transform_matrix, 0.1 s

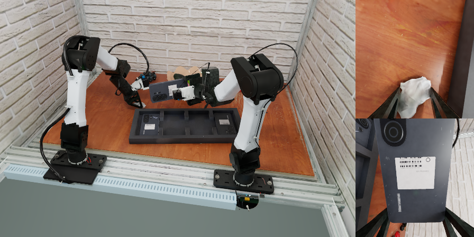R 361 -50 160, 69 67 -28, 26 14 96, 78. L 411 185 17, 17 -50 -85, -90 -42 7, 50. Camera -601 -174 701, 80 13 -59, 16 -99 0
right matrix: -0.679 0.258 0.687 0.361 0.730 0.141 0.669 -0.050 0.076 0.956 -0.284 0.160; gripper: 0.078
left matrix: 0.392 -0.904 0.169 0.411 -0.754 -0.422 -0.503 0.185 0.526 0.070 -0.847 0.017; gripper: 0.050

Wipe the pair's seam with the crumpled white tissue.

right matrix: -0.678 0.257 0.688 0.361 0.731 0.140 0.668 -0.050 0.075 0.956 -0.283 0.160; gripper: 0.038
left matrix: 0.434 -0.863 0.257 0.402 -0.648 -0.498 -0.577 0.175 0.626 0.084 -0.775 0.098; gripper: 0.008
